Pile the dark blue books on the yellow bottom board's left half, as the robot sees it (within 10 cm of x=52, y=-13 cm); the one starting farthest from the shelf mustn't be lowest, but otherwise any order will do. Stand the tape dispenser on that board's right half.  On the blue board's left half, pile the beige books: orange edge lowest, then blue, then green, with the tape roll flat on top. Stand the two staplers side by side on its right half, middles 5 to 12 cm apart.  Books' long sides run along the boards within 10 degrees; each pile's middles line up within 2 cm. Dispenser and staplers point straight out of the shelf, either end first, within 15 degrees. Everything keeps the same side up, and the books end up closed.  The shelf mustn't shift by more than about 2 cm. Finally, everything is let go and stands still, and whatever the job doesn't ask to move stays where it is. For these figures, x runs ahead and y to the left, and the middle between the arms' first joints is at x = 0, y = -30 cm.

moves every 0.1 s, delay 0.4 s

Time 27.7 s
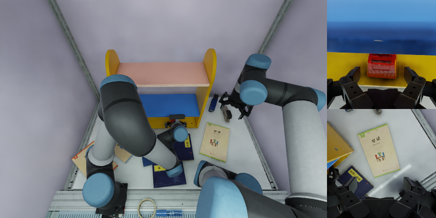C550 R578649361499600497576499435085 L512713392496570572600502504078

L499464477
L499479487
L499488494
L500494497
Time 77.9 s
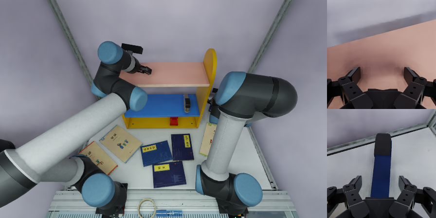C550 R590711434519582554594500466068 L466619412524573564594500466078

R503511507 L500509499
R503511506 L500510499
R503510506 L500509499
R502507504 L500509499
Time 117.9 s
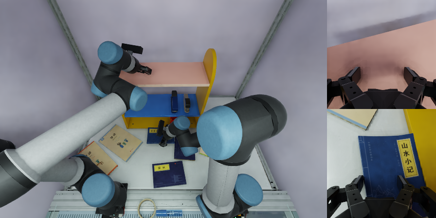C550 R488718365458589518515488598062 L466619412524573564594500466078

R497487499524495499500 L500510498
R499487499527497500500 L500510498
R499487498529499500500 L500510498
R500487497530500500500 L500510498
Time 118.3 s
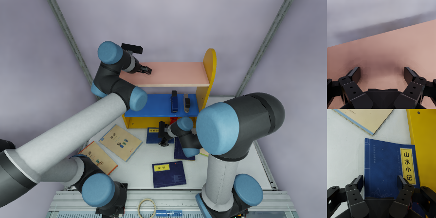C550 R486716365453586521502478597062 L466619412524573564594500466078

R500487497530500500500 L500510498
R501486497530500500500 L500510498
R501485496530500500500 L500510498
R501485496530500500500 L500510498
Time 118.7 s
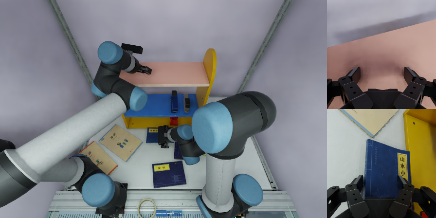C550 R486714364453580538500457590062 L466619412524573564594500466078

R501486495530500500500 L500510498
R501487495528500500500 L500510498
R501488495527500501500 L500510498
R502491497525500500500 L500510498
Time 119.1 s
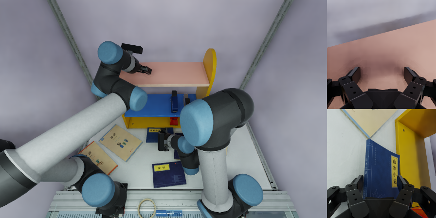C550 R486711364453568556500436577062 L466619412524573564594500466078

R501492499524500500500 L500510498
R503496501517500500500 L500510498
R504499502511500500500 L500510498
R505501502505500500500 L500510498
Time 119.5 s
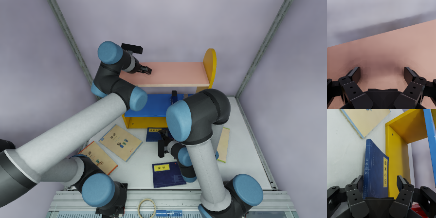C550 R486708363453553571500420560062 L466619412524573564594500466078

R506502502 L500510498
R506502503 L500510498
R506503503499500500500 L500510498
R505503502 L500510498
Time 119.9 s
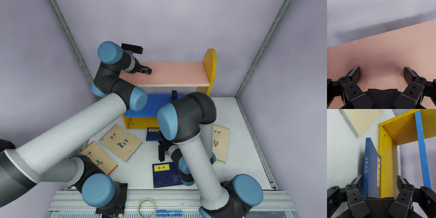C550 R486707363453542577500412548062 L466619412524573564594500466078

R505503501 L500510498
R505503501498500500500 L500510498
R505503501 L500510498
R504502501 L500510498
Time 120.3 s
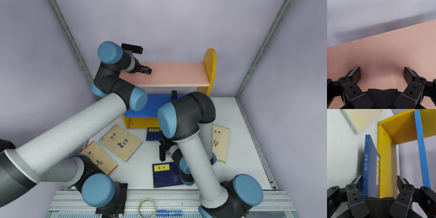C550 R488707364453542577500412548062 L466619412524573564594500466078

R504502500 L500510498
R504502500 L500510498
R503503499498500499487 L500510498
R503504499498500500487 L500510498
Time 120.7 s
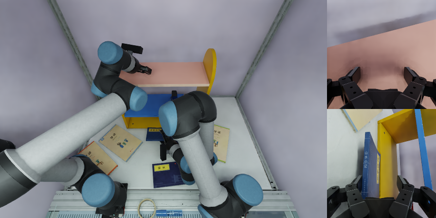C550 R489708365453543577500413549062 L466619412524573564594500466078

R502505498499500500487 L500510498
R501505498 L500510498
R501504497499500500494 L500510498
R501503497 L500510498
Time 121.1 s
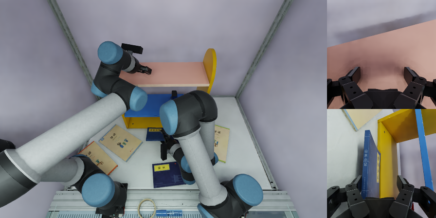C550 R489708366453543577500413549062 L466619412524573564594500466078

R501502497 L500510498
R501501497499500500460 L500510498
R500501497500500499460 L500510498
R500501498500500499460 L500510498
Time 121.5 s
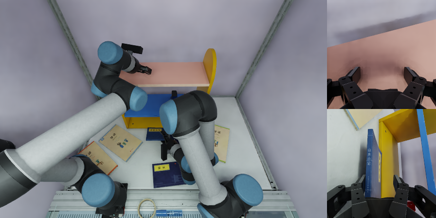C550 R489709365453543577500413550049 L466619412524573564594500466078

R500501498 L500510498
R500501498499500500460 L500510498
R500501499499500500473 L500510498
R500501499499500500487 L500510498
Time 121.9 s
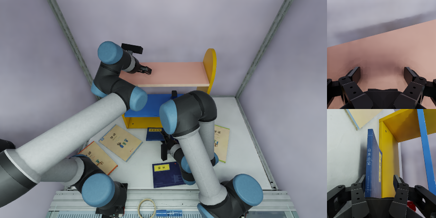C550 R489709365453544577500413550041 L466619412524573564594500466078

R500500499500500500488 L500510498
R500500500500500500488 L500510498
R500499500500500500488 L500510498
L500510498
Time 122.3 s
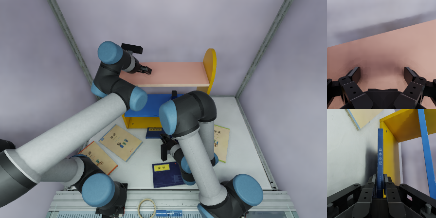C550 R489709365453544576500413550012 L466619412524573564594500466078

L500510498
L500510498
L500510498
L500510498
L500510498
L500510498
L500510498
L500510498
L500510498
L500510498
L500510498
R500495495 L500510498
R500490490 L500510498
R490478485 L500510498
R480468480 L500510498
R480472483 L500510498
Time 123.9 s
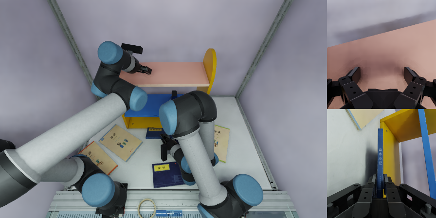C550 R489709365453544576500413550012 L466619412524573564594500466078

R484479487 L500510498
R490487492 L500510498
R494493496 L500510498
R497496499 L500510498
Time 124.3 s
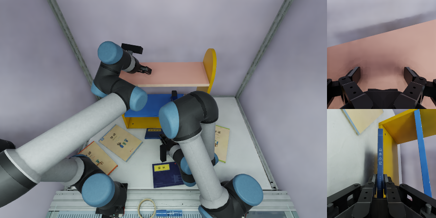C550 R487704361453544576500414550012 L466619412524573564594500466078

R498498500 L500510498
R499499501 L500510498
L500510498
L500510498
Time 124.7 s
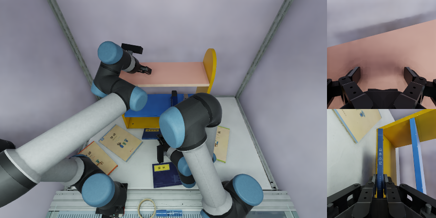C550 R485701359453545576500414551012 L466619412524573564594500466078

L500510498
L500510498
L500510498
L500510498
L500510498
L500510498
R494502501 L500510498
R489503502501500500490 L500510498
R483503503502500500490 L500510498
R479504504 L500510498
R477505504503500500490 L500510498
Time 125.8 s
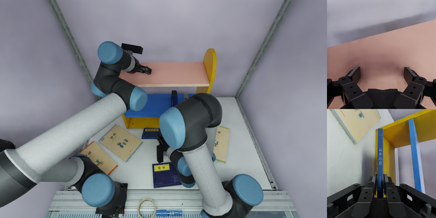C550 R484701359453544576500413550012 L466619412524573564594500466078

R476505505 L500510498
R476505505503500500490 L500510498
R480504504 L500510498
R483504507 L500510498
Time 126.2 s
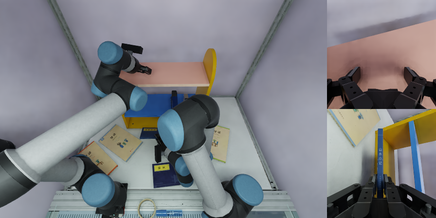C550 R480701360453543577500413549012 L466619412524573564594500466078

R484504510 L500510498
R485504514501500500490 L500510498
R485504517 L500510498
R485504518502500500490 L500510498
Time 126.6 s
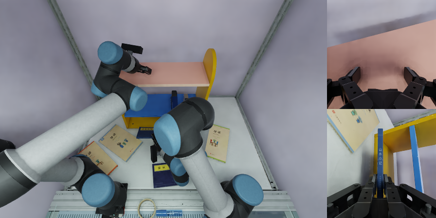C550 R475702362453541578500411546012 L466619412524573564594500466078

R486504518 L500510498
R489503520 L500510498
R492503521 L500510498
R495502523 L500510498
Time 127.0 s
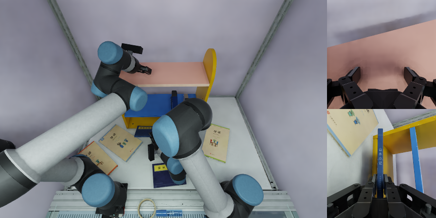C550 R472703365453540579500411546012 L466619412524573564594500466078

R497502524 L500510498
R498502524 L500510498
R499502525 L500510498
R499502525 L500510498
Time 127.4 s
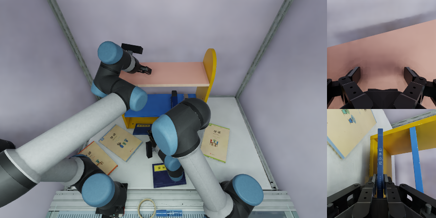C550 R469704370453539579501410544012 L466619412524573564594500466078

R499502523 L500510498
R499502523 L500510498
R499502523 L500510498
R499502524 L500510498
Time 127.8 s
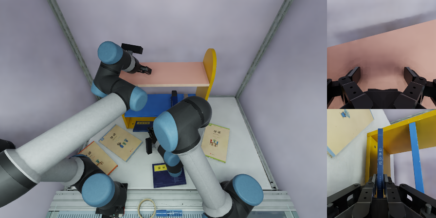C550 R469704376453539579501410544012 L466619412524573564594500466078

R499501525 L500510498
R499501525 L500510498
R500501525 L500510498
R500502525 L500510498
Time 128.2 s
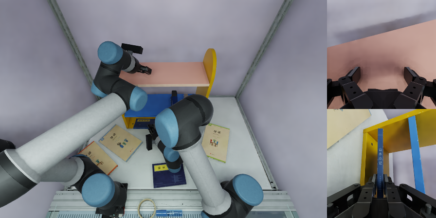C550 R469704381453539579501410544012 L466619412524573564594500466078

R500502523 L500510498
R500506517 L500510498
R500509511 L500510498
R499515505495500500520 L500510498
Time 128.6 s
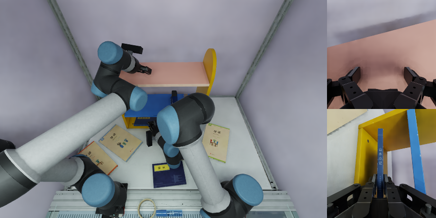C550 R469704387453539579500410544012 L466619412524573564594500466078

R499519501491500500520 L500510498
R499518500490500500520 L500510498
R499519497489500500523 L500510498
R499519494489500500520 L500510498
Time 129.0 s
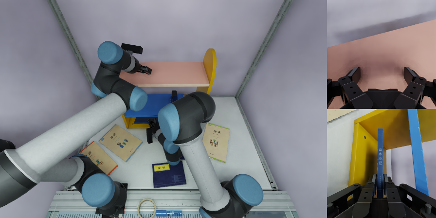C550 R469706391453539579500410545012 L466619412524573564594500466078

R500514488492500500507 L500510498
R500509483494500500500 L500510498
R500505480497500500500 L500510498
R500502477 L500510498
